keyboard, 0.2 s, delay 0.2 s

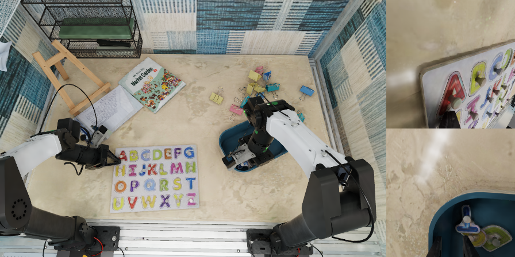R 176 721 186, -10 95 -28, -46 21 86, 20. L -280 773 206, 65 76 2, 76 -65 5, 0. Camera 791, -1 92 40, 100 1 0

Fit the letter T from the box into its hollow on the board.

R> f5 x1
